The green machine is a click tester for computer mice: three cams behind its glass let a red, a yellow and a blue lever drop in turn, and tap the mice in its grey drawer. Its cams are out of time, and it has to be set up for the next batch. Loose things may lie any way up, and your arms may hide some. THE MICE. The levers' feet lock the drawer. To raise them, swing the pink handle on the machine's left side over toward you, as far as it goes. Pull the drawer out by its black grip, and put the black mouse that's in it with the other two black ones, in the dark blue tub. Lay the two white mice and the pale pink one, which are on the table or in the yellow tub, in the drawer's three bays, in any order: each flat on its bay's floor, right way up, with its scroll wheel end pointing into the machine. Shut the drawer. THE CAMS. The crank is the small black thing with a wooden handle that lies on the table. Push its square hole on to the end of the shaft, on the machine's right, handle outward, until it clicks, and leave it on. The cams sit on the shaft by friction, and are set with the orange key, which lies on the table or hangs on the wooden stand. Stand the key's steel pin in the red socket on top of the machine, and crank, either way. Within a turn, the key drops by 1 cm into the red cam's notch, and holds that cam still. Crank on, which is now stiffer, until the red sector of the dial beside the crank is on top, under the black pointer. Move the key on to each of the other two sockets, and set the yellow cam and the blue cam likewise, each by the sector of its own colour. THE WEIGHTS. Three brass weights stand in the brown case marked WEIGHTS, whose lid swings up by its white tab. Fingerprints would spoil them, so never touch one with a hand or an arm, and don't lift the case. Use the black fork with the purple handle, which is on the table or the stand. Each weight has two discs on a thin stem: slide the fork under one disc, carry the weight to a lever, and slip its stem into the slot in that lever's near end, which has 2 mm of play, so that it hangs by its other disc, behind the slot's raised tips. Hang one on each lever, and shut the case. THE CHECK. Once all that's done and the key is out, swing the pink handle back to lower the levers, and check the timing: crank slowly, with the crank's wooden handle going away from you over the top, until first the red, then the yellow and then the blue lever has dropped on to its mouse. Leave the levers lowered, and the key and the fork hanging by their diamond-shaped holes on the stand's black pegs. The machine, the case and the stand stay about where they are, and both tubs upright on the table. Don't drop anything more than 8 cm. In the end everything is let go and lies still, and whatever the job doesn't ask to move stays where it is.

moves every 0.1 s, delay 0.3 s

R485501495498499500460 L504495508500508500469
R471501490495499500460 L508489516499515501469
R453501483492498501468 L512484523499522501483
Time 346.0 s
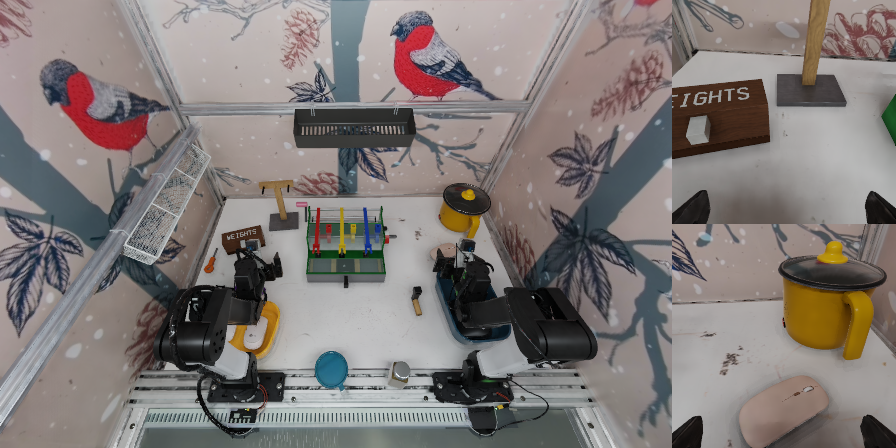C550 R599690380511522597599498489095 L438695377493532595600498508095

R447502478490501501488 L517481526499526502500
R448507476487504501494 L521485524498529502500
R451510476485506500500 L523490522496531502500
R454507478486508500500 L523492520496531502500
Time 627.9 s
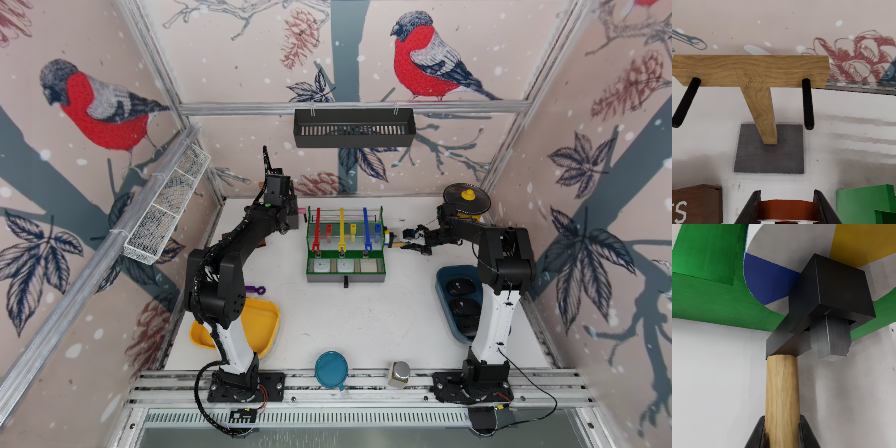C550 R560706398427564522499466594018 L454671416488560579599502513032

L512486508506505498500
L512486508506505498500
L513486508506505498500
L513486508506505498500
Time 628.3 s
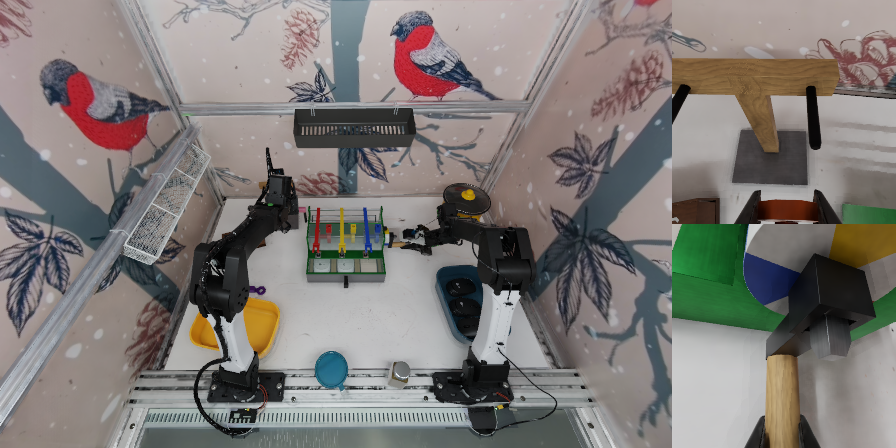C550 R560706398427564522499466594018 L454671418487559580599503514032

L512486508506505498500
L512486508506505497500
L513486508506505497500
L513486508506505497500
L512486508506504497500
L512486508506505497500
L513483511506505497500
L514480515506505497500
L514480514506504497500
L514483510505505497500
L512489505503504498500
L509491504503503498500
L507492504502503499500
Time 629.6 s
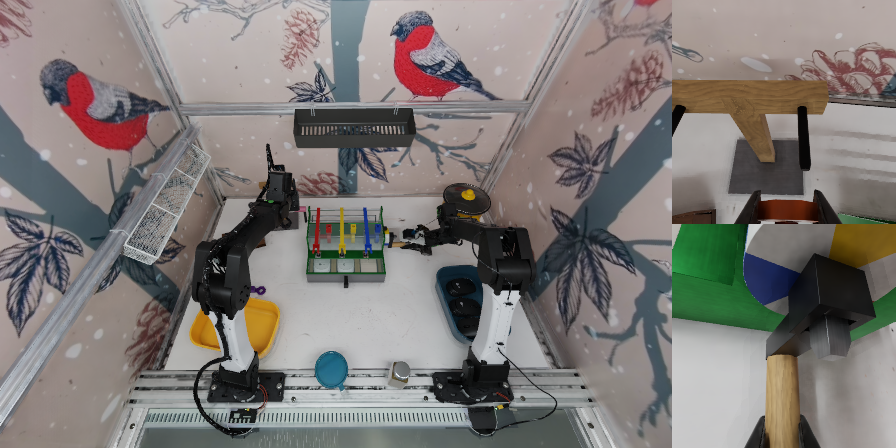C550 R560706398427564522499466594018 L455668421489557581599502512032

L507492503502503499500
L507492503502503499500
L507493502502503499500
L507493502502503499500
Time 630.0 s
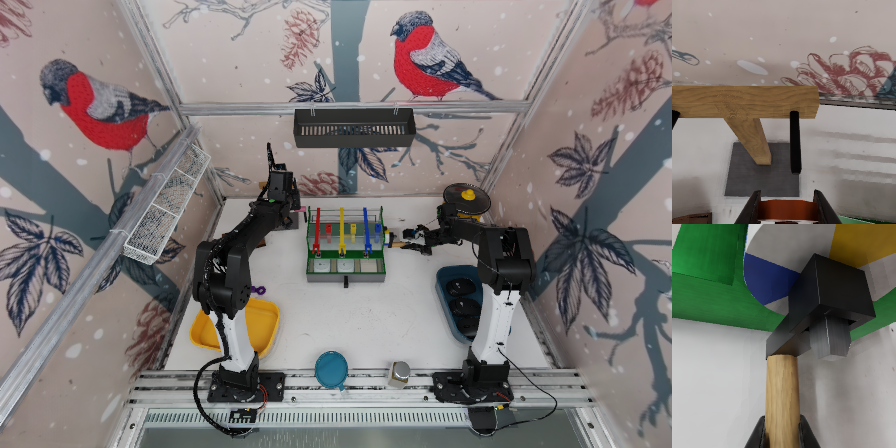C550 R560706398427564522499466594018 L456668421490557582599501512032

L507493502502503499500
L507493502502503498500
L507493502502503498500
L506493502502502499500
L505493502
L505493502
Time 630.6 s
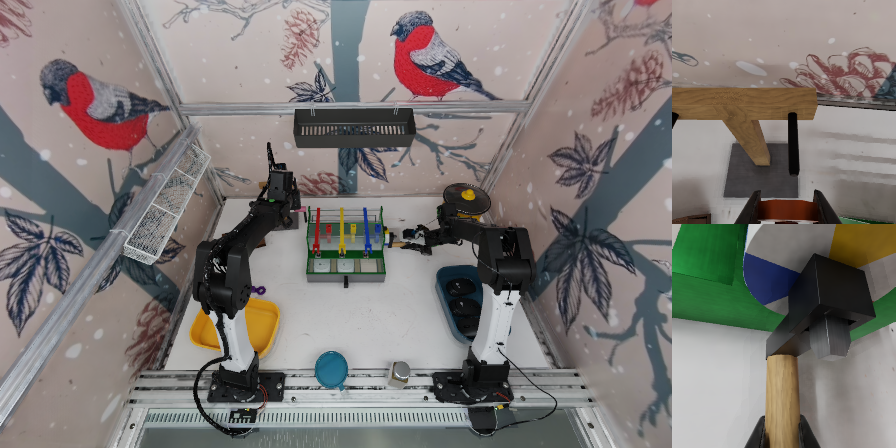C550 R560706398427564522499466594018 L456668421491557582599501511032

L504493502
L503493502
L503494502
L502496501
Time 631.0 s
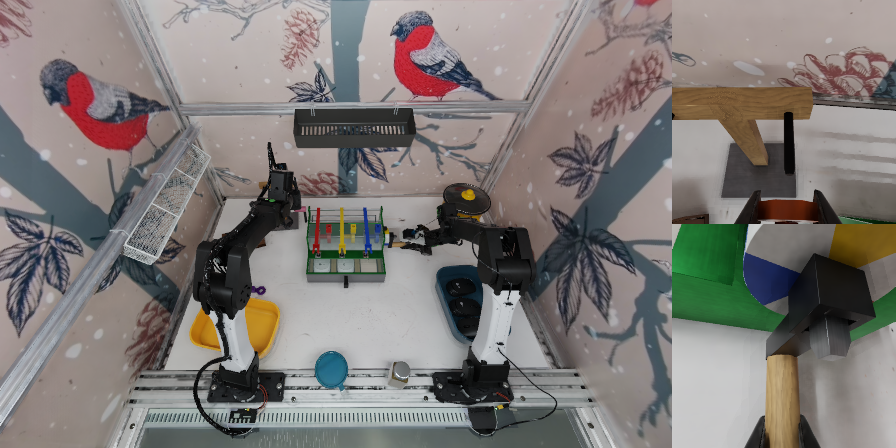C550 R560706398427564522499466594018 L457667422491557582599501510032

L502497501
L502498501
L502498501
L501497501
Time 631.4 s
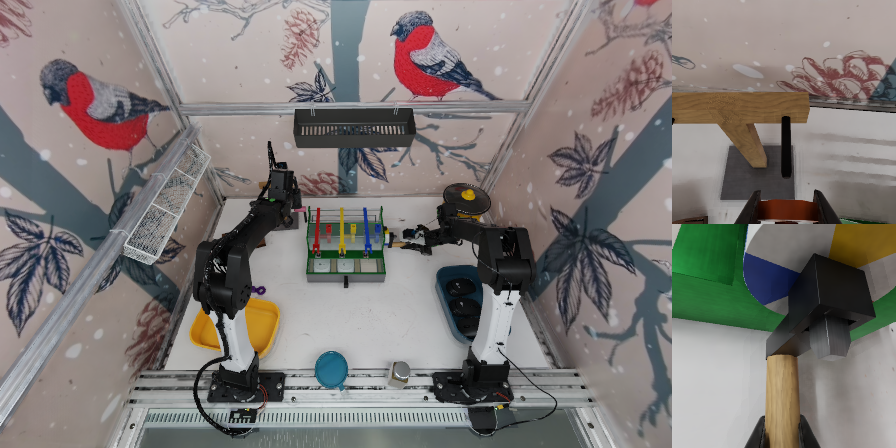C550 R560706398427564522499466594018 L457666422492556582600500510032

L501497501
L501497501
L501498501
L501498501
L501498501
L501498501
L500497503
L500497505
L499498507
L498501508
L498504505
L498505502
L498504500
L497503500
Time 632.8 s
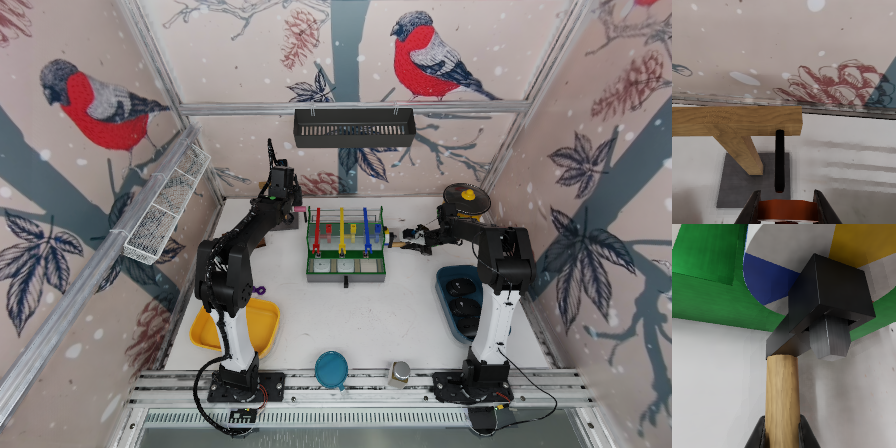C550 R560706398427564522499466594018 L458665424493555583600499509032

L497503500
L497503500
L498503500
L498503500
L498503500
L499503500
L499502499
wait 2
L498501500
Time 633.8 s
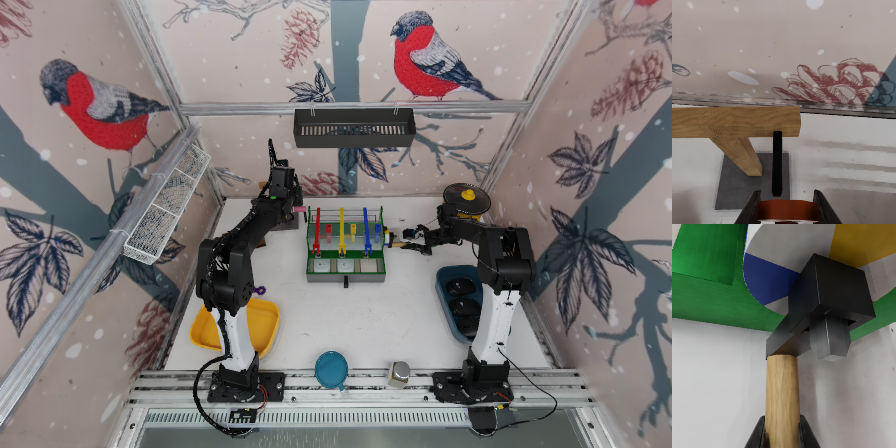C550 R560706398427564522499466594018 L458666424493555583600500508032

L497502500
L497502501
L496502501
L495502501
L495501501
L495501501
L496501501
L496501500
L496501500
L496501500
L496501500
L496501500
L496501500
L496501500
L497501500
L498501500
hold
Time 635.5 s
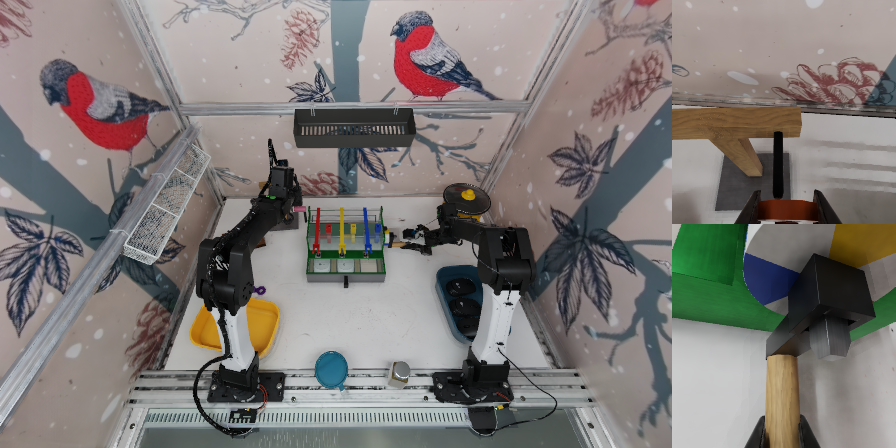C550 R560706398427564522499466594018 L458666425493555583600500508032

hold
L499501503
L499502506
L499502506
L499502506
L497502507
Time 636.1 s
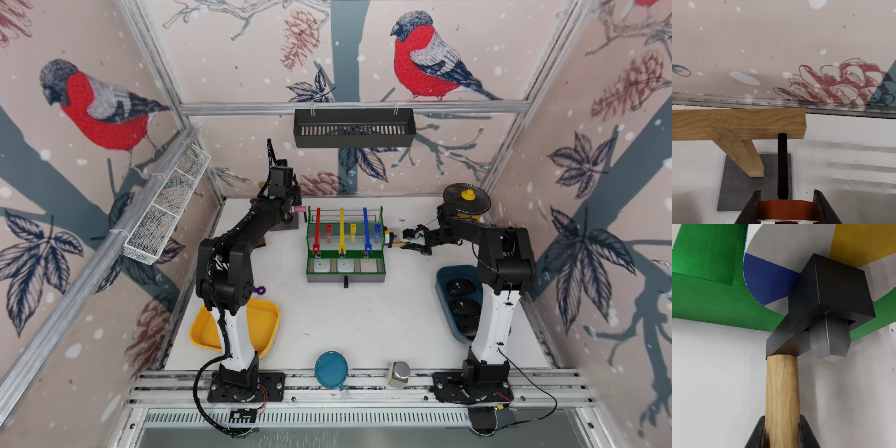C550 R560706398427564522499466594018 L457666426493555583600500509032

L498502507
L499500504
hold
hold
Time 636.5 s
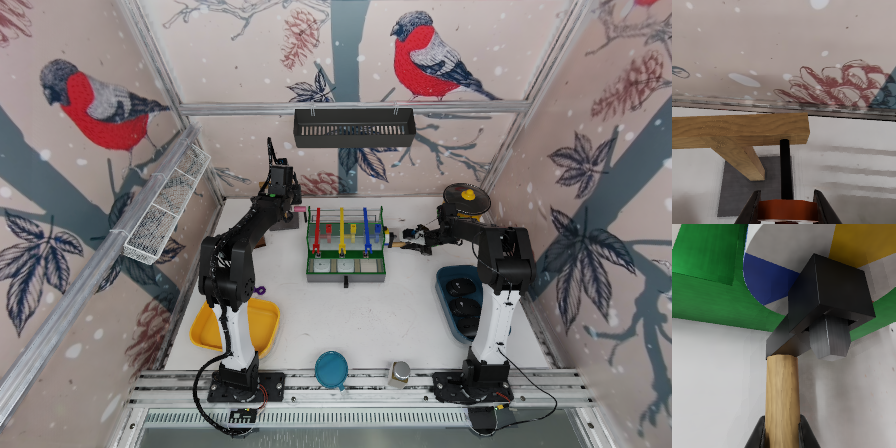C550 R560706398427564522499466594018 L457667428492556583600500509032

hold
L500499504
L500500506
L499500508
L499500508
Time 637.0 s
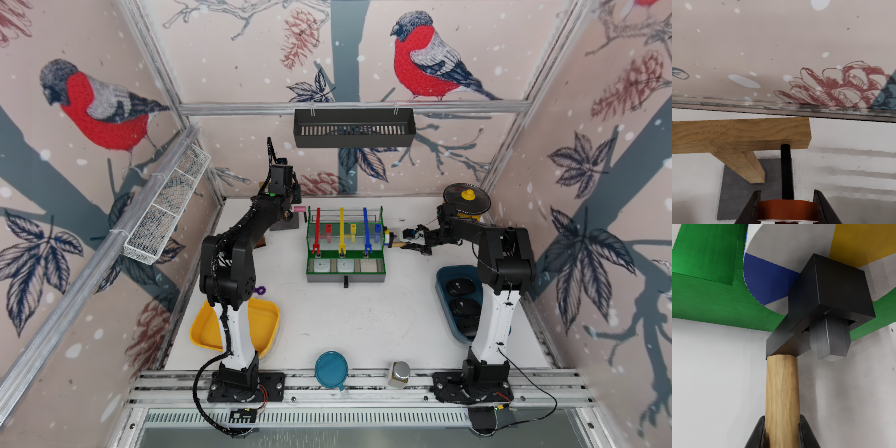C550 R560706398427564522499466594018 L457667428493556583600500509032

L500501508
L500500508
L500500506
L501500503
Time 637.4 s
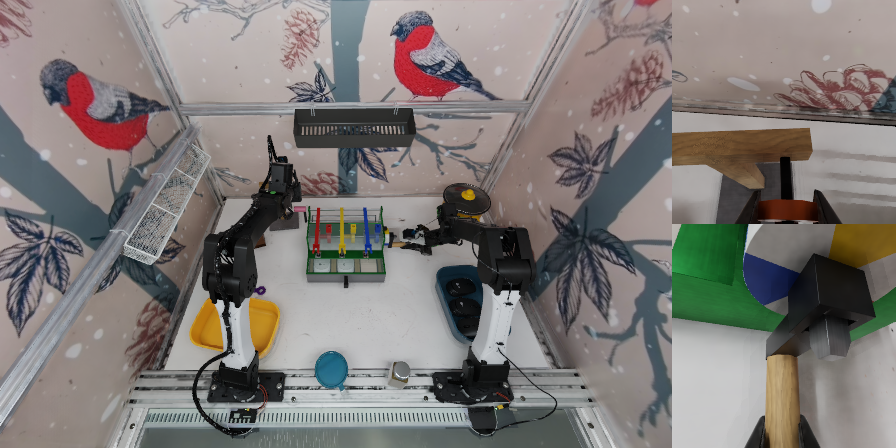C550 R560706398427564522499466594018 L456667431493556583600500509032

hold
hold
hold
L501500500500501500514
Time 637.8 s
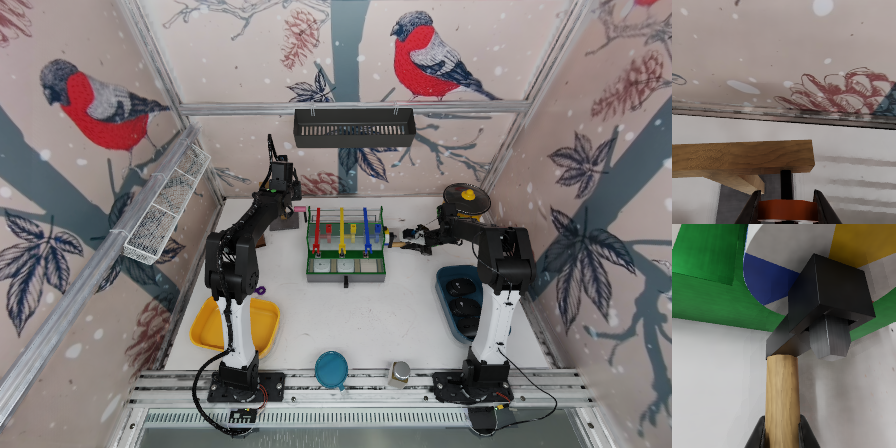C550 R560706398427564522499466594018 L456667432492556583600500509032

L501499500500501500514
L501500500500500500510
hold
hold
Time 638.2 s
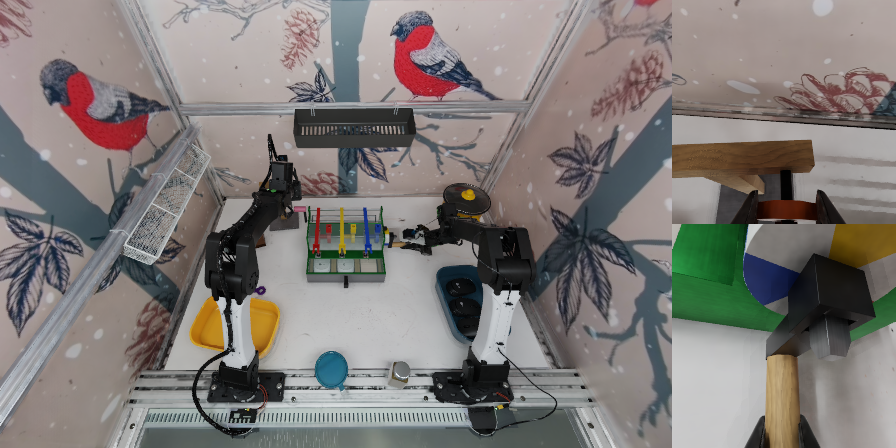C550 R560706398427564522499466594018 L456667432493556583600500509045

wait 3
L501501490
L502500480
L504501473494501500500
L504492471491501499500
L508483476487503498500
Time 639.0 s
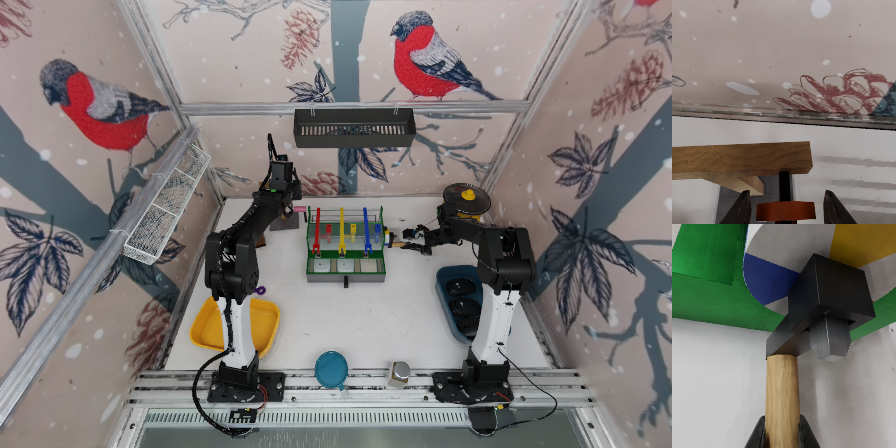C550 R560706398427564522499466594018 L456669431493557582600501509045

L511484478481504497500
L513491479477505497500
L513510478471505498500
L512535471465505499500
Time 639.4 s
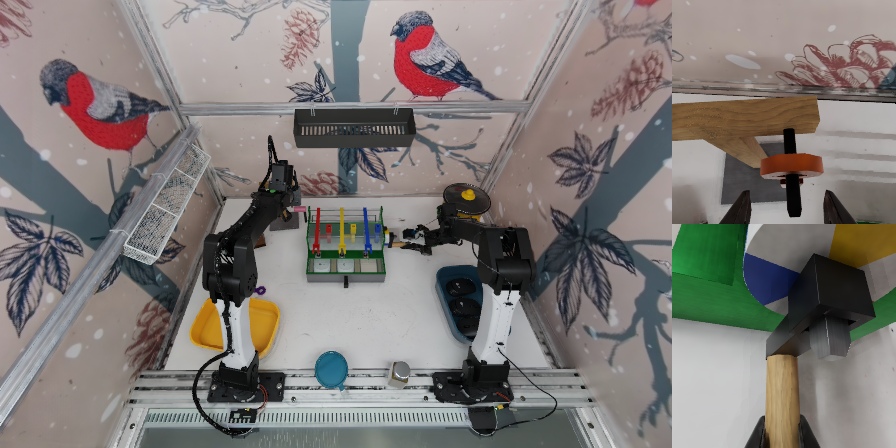C550 R560706398427564522499466594018 L457666426494565576600502507045

L511544466463505499500
L508541458471504499500
L506534454479502499500
L504526452487501499500
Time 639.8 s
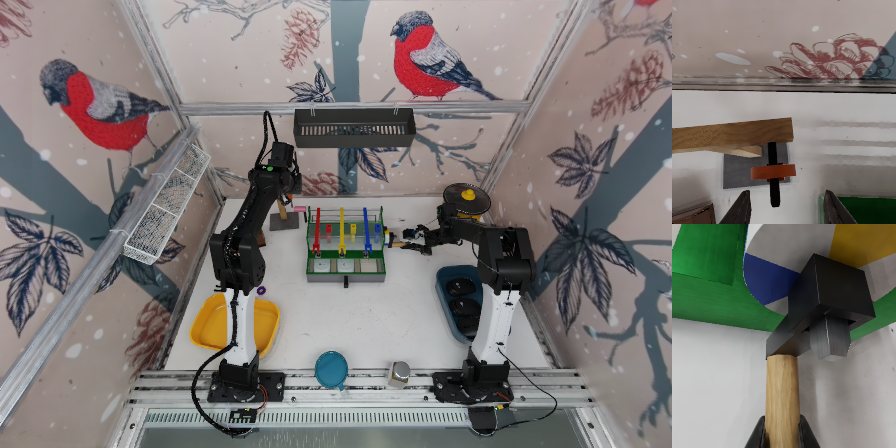C550 R560706398427564522499466594018 L459664426498578562600501502045

L504506459496501499500
L500500500500500500500
L500500500
L503503506
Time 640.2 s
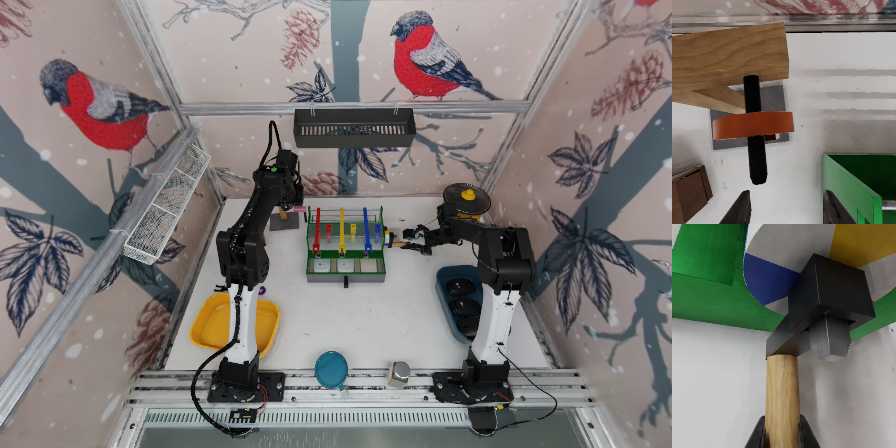C550 R560706398427564522499466594018 L460674421499586551600501501045

L501508494495501501500
L500504496497501501500
L500505494497501501500
L500506494497501501500
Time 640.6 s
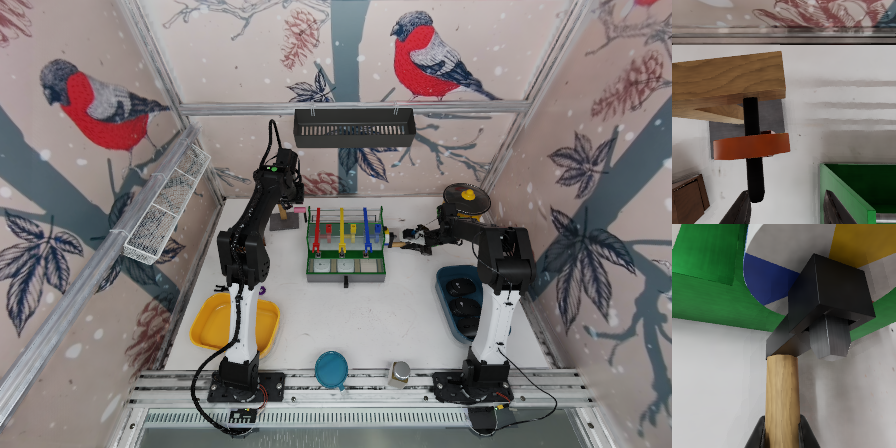C550 R560706398427564522499466594018 L460673423499585552600500502045

L501504487497501501500
L503502481497502501500
L503498475
L503485473502502500500
L503488468
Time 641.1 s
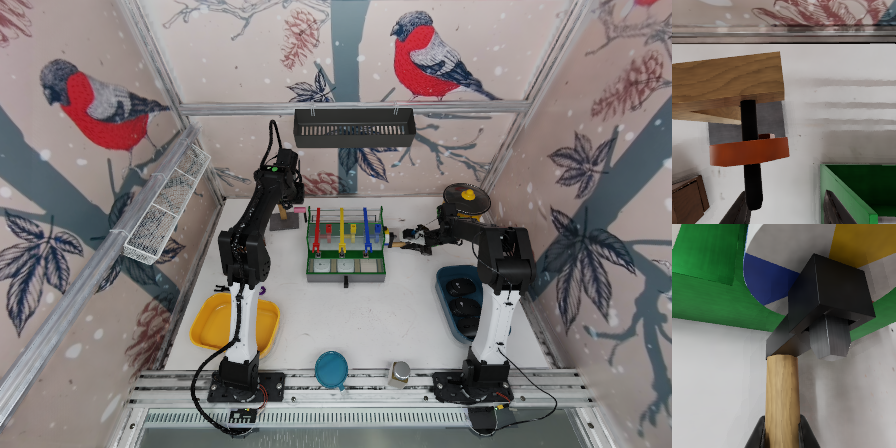C550 R560706398427564522499466594018 L460676422499586550600500501045

L504494467
L503502468497502500500
L502508468496502501500
L502514466495501501500
